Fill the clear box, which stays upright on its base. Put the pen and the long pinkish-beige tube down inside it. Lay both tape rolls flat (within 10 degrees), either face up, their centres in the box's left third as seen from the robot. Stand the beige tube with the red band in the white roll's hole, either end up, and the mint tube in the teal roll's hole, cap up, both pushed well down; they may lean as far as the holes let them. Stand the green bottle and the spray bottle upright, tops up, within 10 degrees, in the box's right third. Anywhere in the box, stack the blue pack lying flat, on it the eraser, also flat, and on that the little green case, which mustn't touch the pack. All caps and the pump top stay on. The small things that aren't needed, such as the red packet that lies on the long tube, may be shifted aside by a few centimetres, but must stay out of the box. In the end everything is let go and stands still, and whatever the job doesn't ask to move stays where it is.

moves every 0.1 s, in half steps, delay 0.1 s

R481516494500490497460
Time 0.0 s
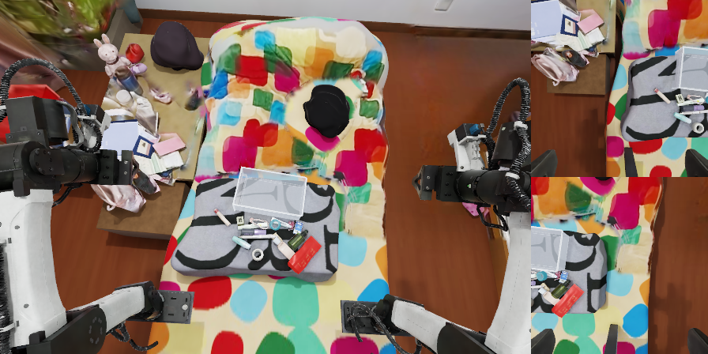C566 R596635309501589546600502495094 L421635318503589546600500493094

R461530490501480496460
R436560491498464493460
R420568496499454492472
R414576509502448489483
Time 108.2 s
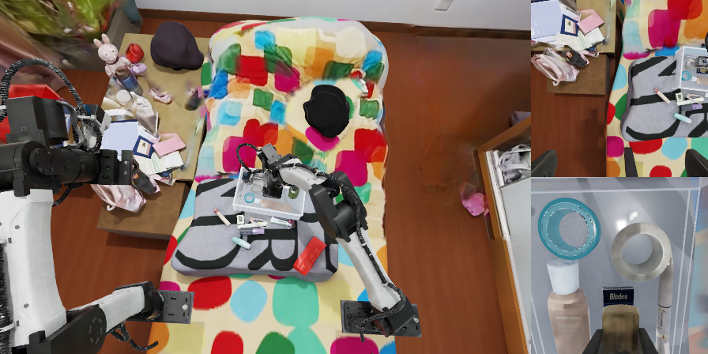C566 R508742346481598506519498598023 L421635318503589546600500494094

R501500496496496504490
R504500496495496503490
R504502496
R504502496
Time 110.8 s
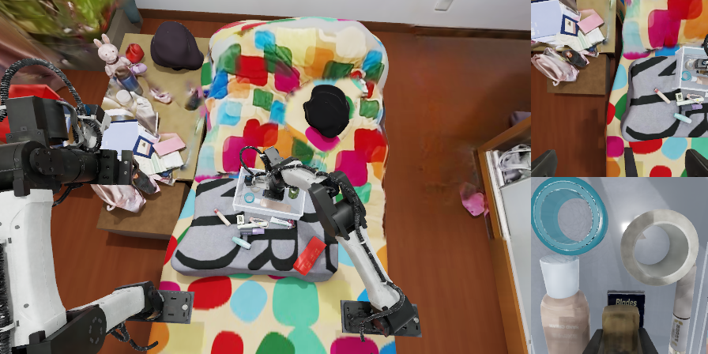C566 R510747345478598503517501599023 L421635318503589546600500494094

hold
hold
hold
hold
R501500499499500499514
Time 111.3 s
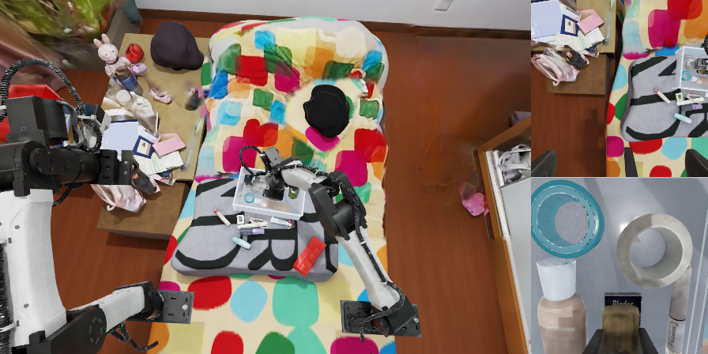C566 R509747345478597504517500599023 L421635318503589546600500494094

R501500499499500499510
R501500499499500499507
hold
R500496503
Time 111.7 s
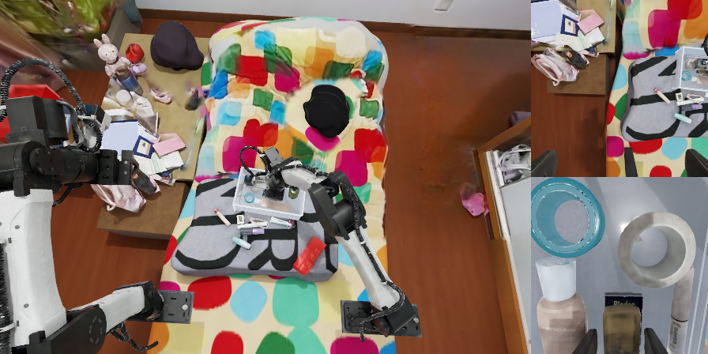C566 R510748345478598503517501599033 L421635318503589546600500494094

R500496503
R496456507504500501500
R492414515507500504500
R496372510506504502500
R499330507504508501500
R499314507504532498500
R501324501501552496500
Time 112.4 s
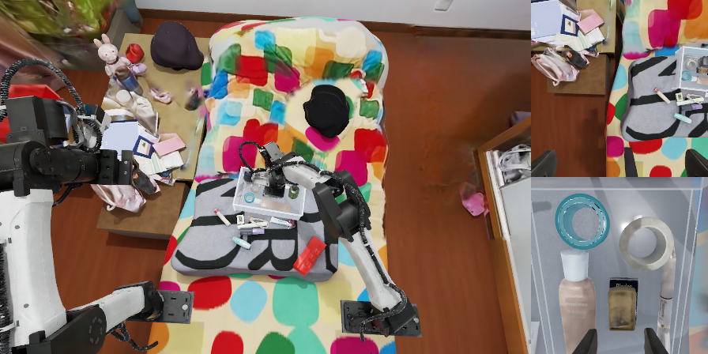C566 R509734345478597504519501598033 L421635318503589546600500494094

R482366487502574494500
R463398472507586495500
R439432454510590498500
R427452441511590502500
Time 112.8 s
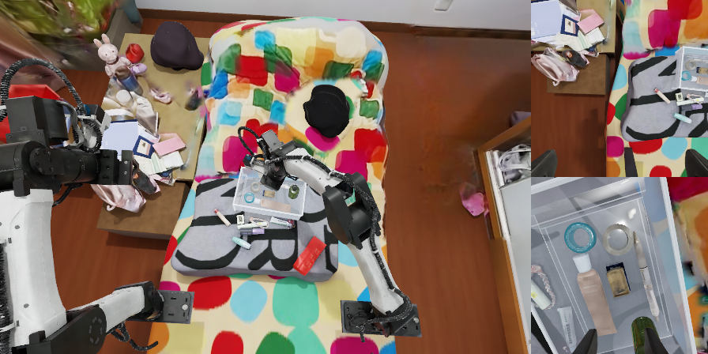C566 R506721343484598511552499585033 L421635318503589546600500494094

R429462445516592509500
R432460459521596513500
R432452471527596518500
R425444476531596525500
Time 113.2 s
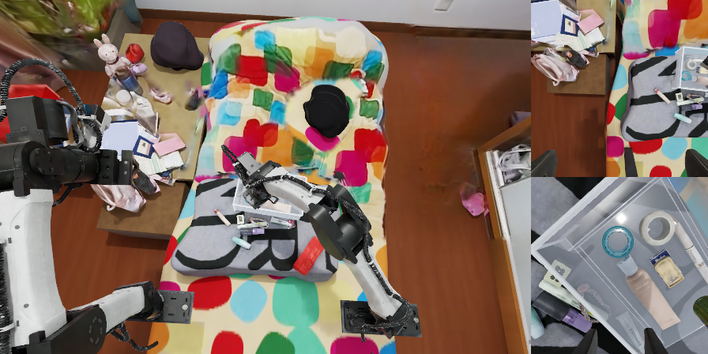C566 R496724330492598516581497559033 L421635318503589546600500494094

R419446474534592531500
R410452471535588536500
R418482481533576538500
R430512491531564538500
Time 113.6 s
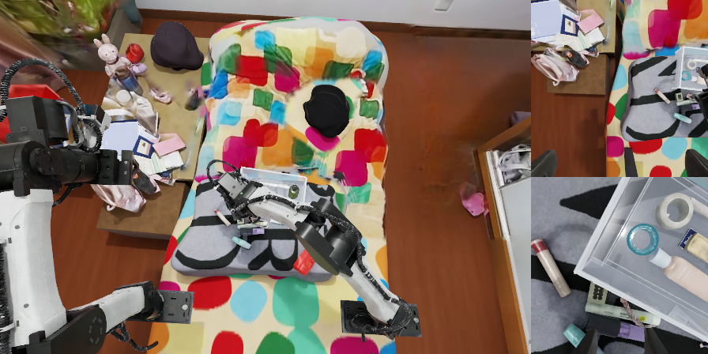C566 R484725321491595529597501526033 L421635318503589546600500494094

R460552502523542526500
R481586510515524513500
R500598506510512501500
R514590496505508494500
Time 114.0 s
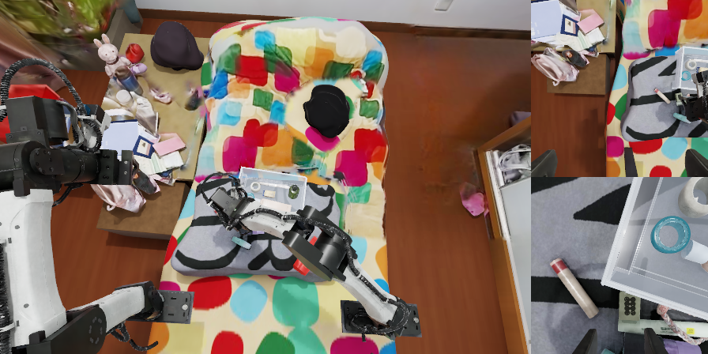C566 R481739319490594534599506513033 L421635318503589546600500494094

R508546499508506497500
R496508507511506502500
R491490510512506505500
R493490507511506502500
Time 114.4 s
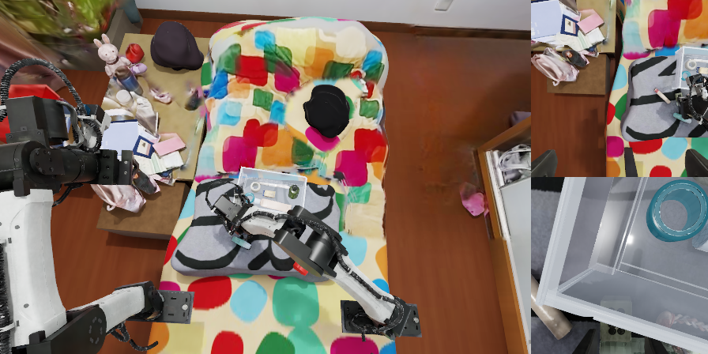C566 R482744319491594533599505513033 L421635318503589546600500494094

R496490507510506501500
R498490506510506501500
R496492504507506501500
R496492502507504501500
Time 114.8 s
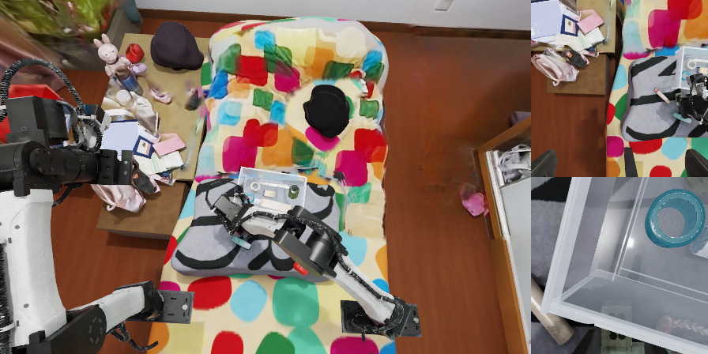C566 R483744320492593536599505511033 L421635318503589546600500494094

R493492499
R496492499
R497492500
R497492503
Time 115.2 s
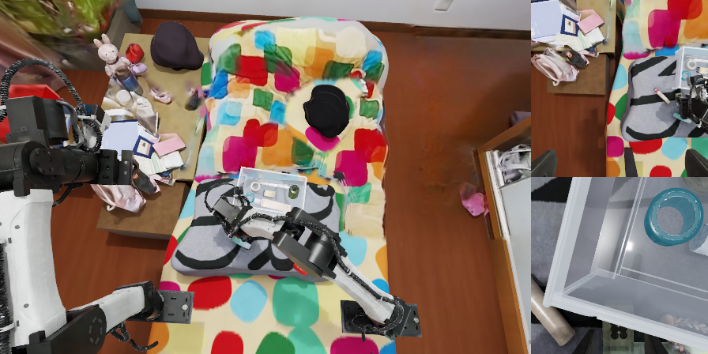C566 R482744319492592538599504510033 L421635318503589546600500494094

R499492504
R497492503
R497492503
R497492503
R497492503
R497492503
R497492503
R497492503
R497492503
R497492503
R499494501
R499494501
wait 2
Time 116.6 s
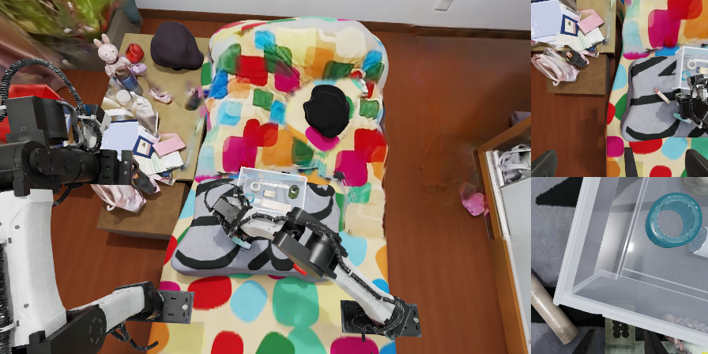C566 R482743320492592538599505510033 L421635318503589546600500494094

hold
hold
R499514499497498500510
R496524499497498500510
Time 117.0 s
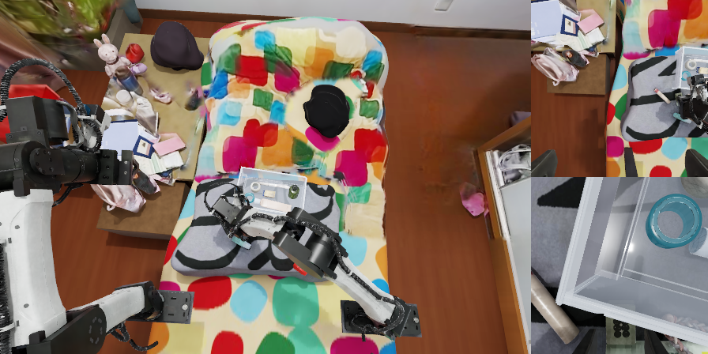C566 R482743320492592538599505510040 L421635318503589546600500494094

R497532497497498500505
R496538496
R497542497
R500546494
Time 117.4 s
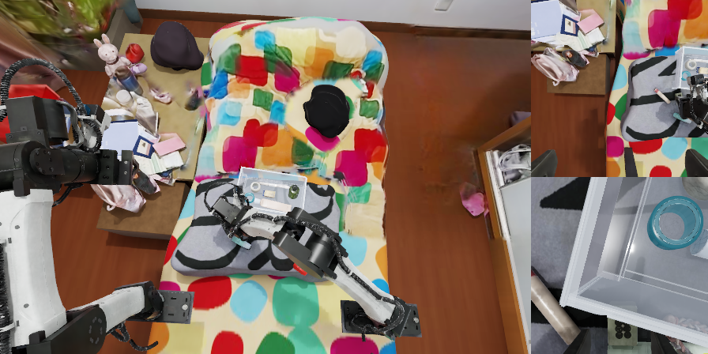C566 R481743320491592539599506510043 L421635318503589546600500494094

R502546494
R504546493
R505548491496498496500
R506548490494498495500
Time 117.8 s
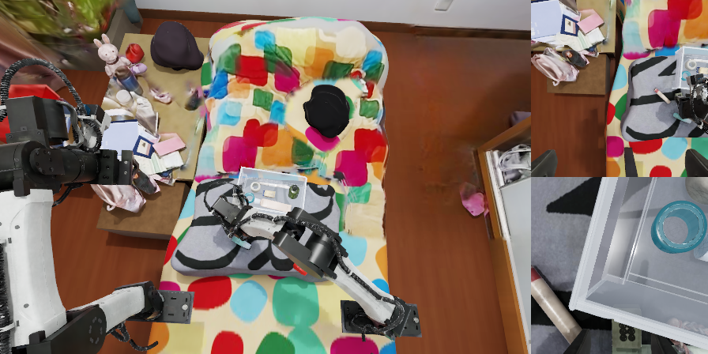C566 R481743320490591540599507510043 L421635318503589546600500494094

R506548490494498495500
R507542493496498496500
R502524494
R494504500
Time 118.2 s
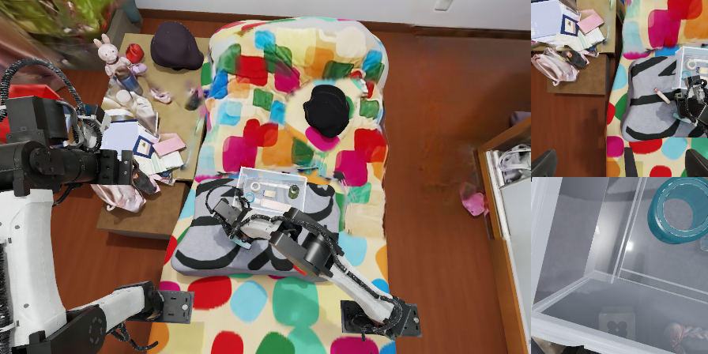C566 R482749319492593537599504510043 L421635318503589546600500494094

R493496502
R496496502
hold
hold
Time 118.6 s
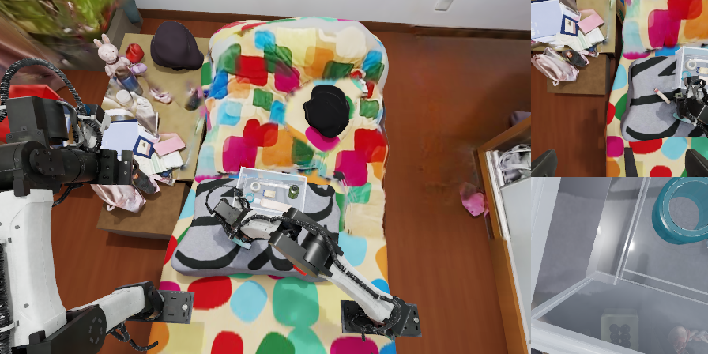C566 R482748319491592537599505511043 L421635318503589546600500494094

hold
R500498500500500500473
R500498500500502500473
R500498500500502500486
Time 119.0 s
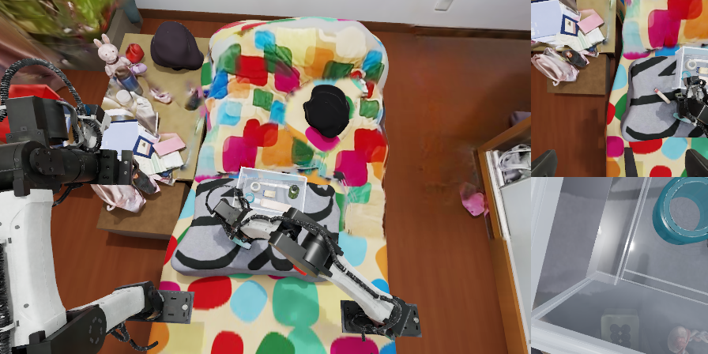C566 R482748319491592537599505511024 L421635318503589546600500494094

R500498500500500500492
R501498501500502500492
R501500501500502500492
R496456504501500501490
R492412506502500504490
R494366500501494501490
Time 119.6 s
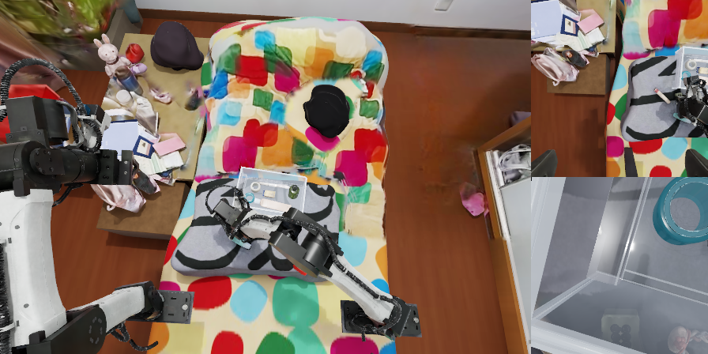C566 R482748319491592537599505511023 L421635318503589546600500494094

R496324496500488500490
R504328493494460492490
R520358486485432481490
R541414499483412477490
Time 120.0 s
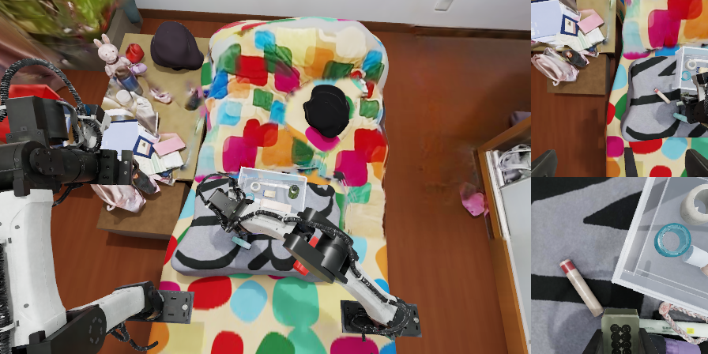C566 R478723320485592536597506525023 L421635318503589546600500494094

R561450519482404478490
R573474535486402485490
R565480541491398492490
R553478539496394502490
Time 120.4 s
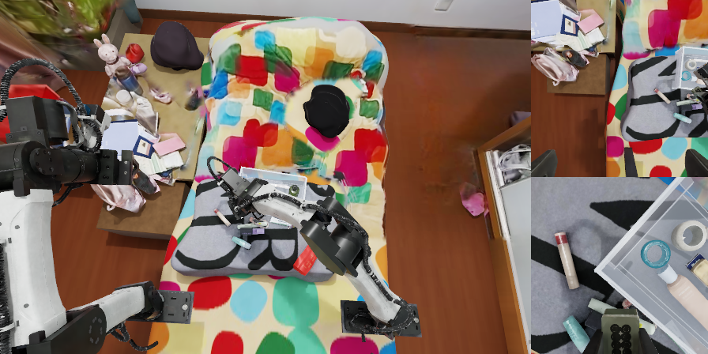C566 R489722327482596522579501562023 L421635318503589546600500494094

R545478534501392508490
R542480537505394512490
R544482541509396516490
R547494555515410519490
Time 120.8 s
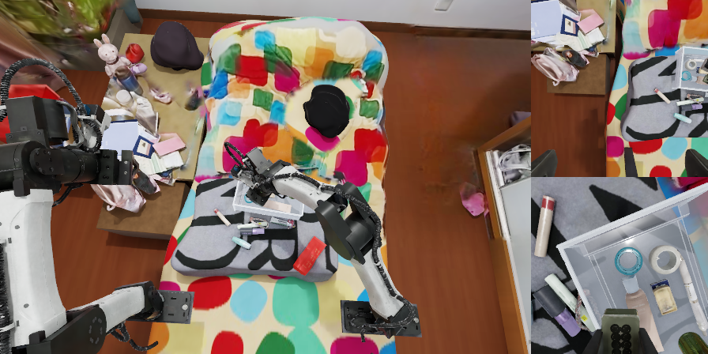C566 R499721337471595512542501591023 L421635318503589546600500494094

R552510565518420522490
R544564550511452515490
R529610534505480510490
R511622499496492504490
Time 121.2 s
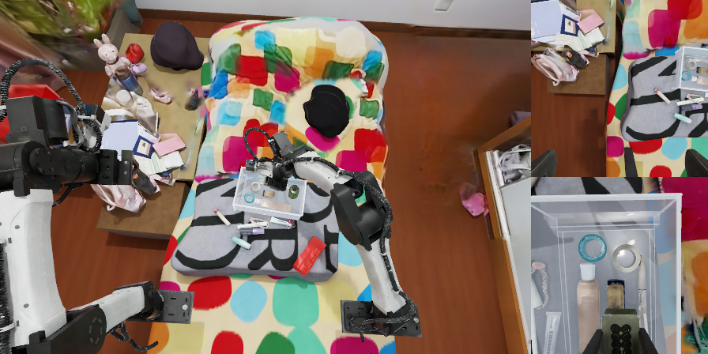C566 R510726349463592511520497598023 L421635318503589546600500494094

R498608475490494502490
R494564473492494503490
R492532479495494506490
R490516481495494506490
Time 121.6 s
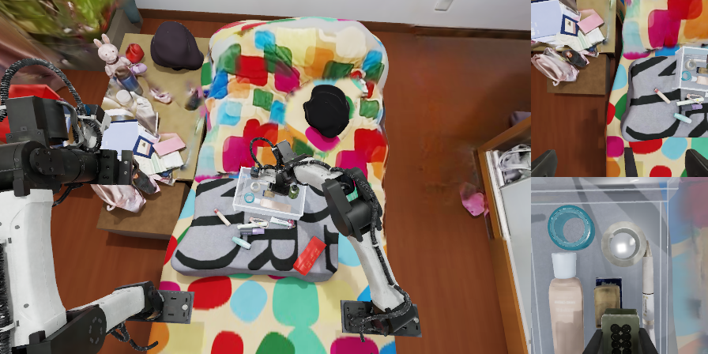C566 R511738348464593509520498598023 L421635318503589546600500494094

R492514479495494506490
R494516476495494503490
R494516476495494503490
R496514478493496502490
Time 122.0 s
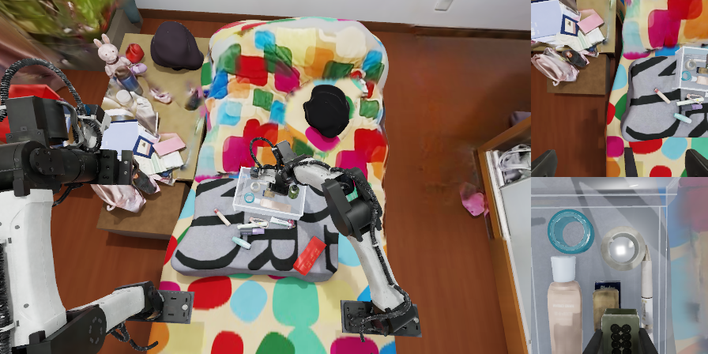C566 R510739347463592509519499598023 L421635318503589546600500494094

R496510483496496502490
R497508489
R498506490
R498504496
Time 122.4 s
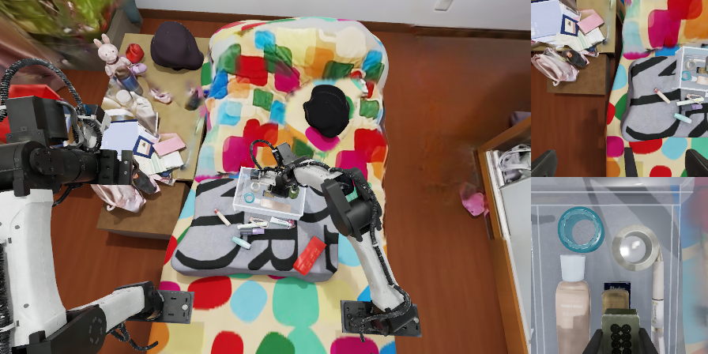C566 R510740346462592506517500599023 L421635318503589546600500494094

hold
hold
hold
hold
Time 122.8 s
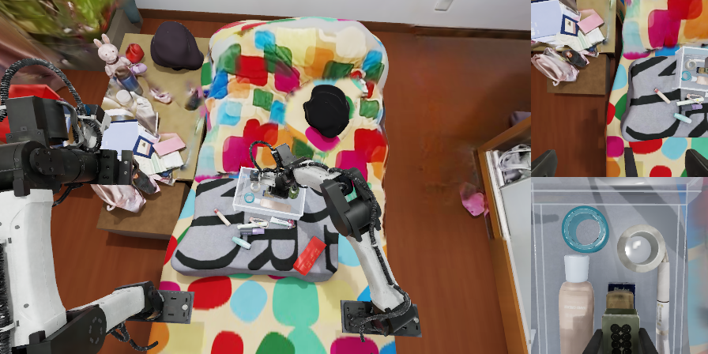C566 R510740345462592506517501599023 L421635318503589546600500494094

hold
R497508503
R495520503501500501490
R496524502
R496522502
R496512504
R497508503
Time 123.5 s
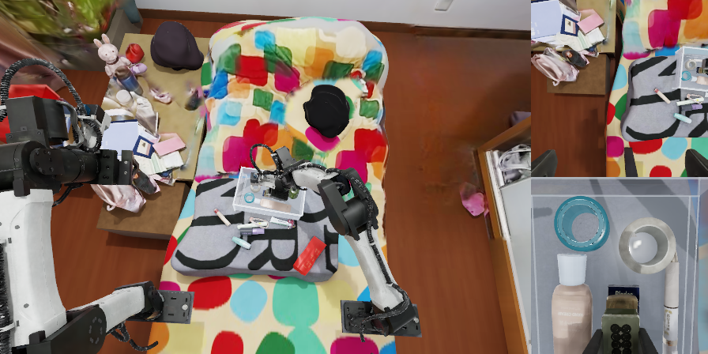C566 R510744345462592506517501599023 L421635318503589546600500494094

R497504500
hold
hold
R500502497
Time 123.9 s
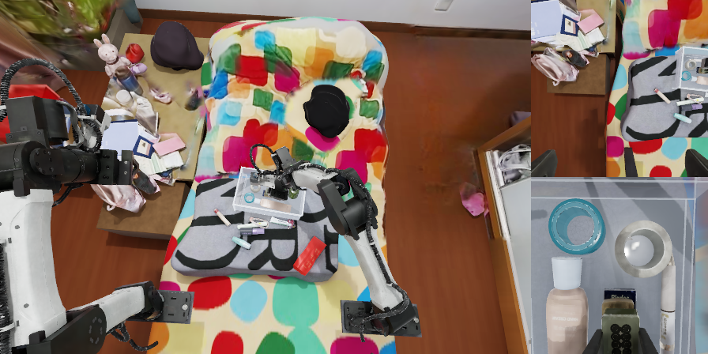C566 R510745346461592507517500599023 L421635318503589546600500494094

R501502496
R500502497
R500502497
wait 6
R500502497497502500514
R500502497497500500514
R500502497497500500510
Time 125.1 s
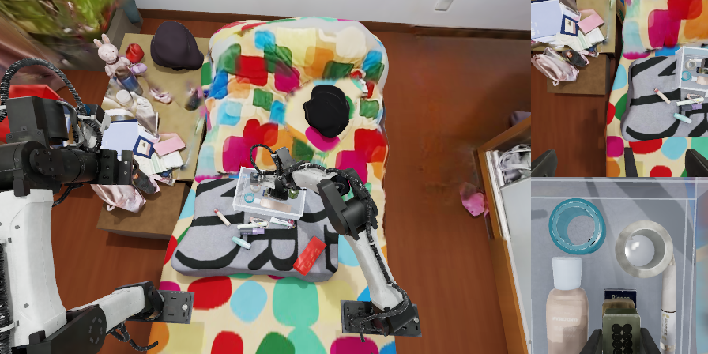C566 R509745345461592506516500599035 L421635318503589546600500494094

hold
R503496503
R503496503
R498454514504504501500
R493412526510504504500
R488374519515514508500
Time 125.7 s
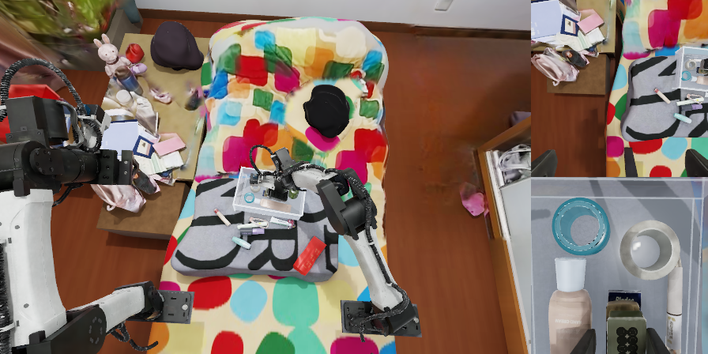C566 R509745344461592505516501599036 L421635318503589546600500494094

R481334518522522511500
R460326494531526519500
R441342477537528525500
R426384451537528533500
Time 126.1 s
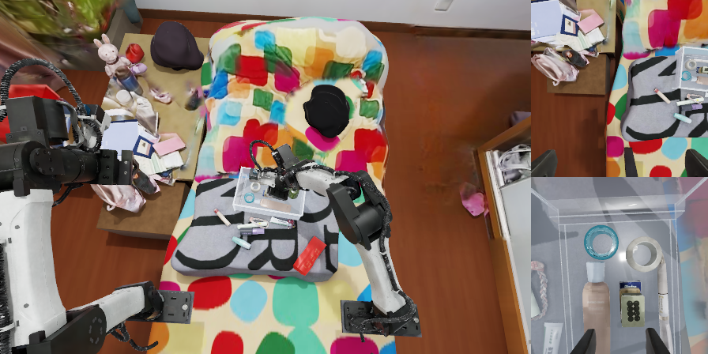C566 R505726336456589515525496597036 L421635318503589546600500494094

R419414444539528540500
R422428444538530547500
R422426449539530553500
R415414457539528561500
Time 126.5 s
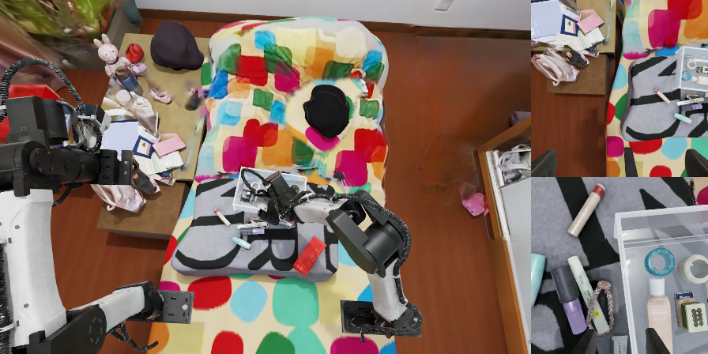C566 R498727317449583522531494595036 L421635318503589546600500494094

R410406460538526569500
R410420463533524572500
R414436461528522573500
R433480476521522564500
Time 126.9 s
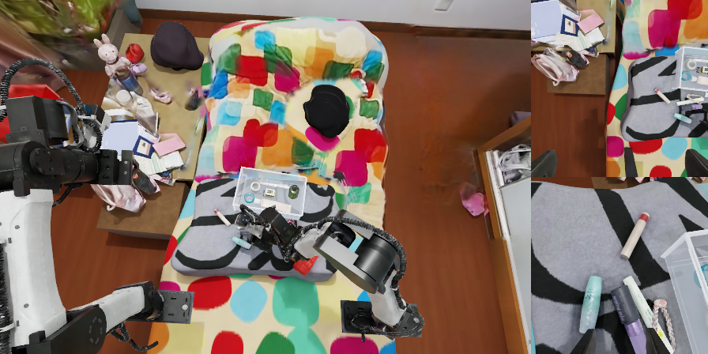C566 R488726301433568530537495593036 L421635318503589546600500494094

R461528481511522550500
R487550497505520531500
R499548507504518520500
R490504523508516518500
